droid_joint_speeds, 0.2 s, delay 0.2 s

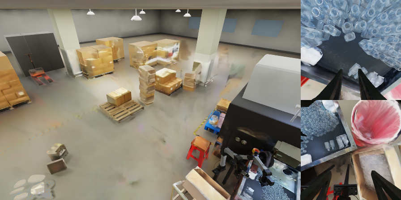R joints -13 78 99 -83 -5 -12, 280 -241 309, 47 -2 -88, -1 -100 1, 92. L joints -19 128 124 -82 -6 -74, 430 63 131, 10 8 -99, 82 -57 4, 37. Camera 671 -1676 2077, -76 36 -54, 43 90 0

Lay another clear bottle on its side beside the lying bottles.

[0.00, 0.00, 0.00, 0.00, 0.00, 0.00, 0.00, 0.18, 0.16, 0.19, -0.04, 0.10, -0.04, 0.61]
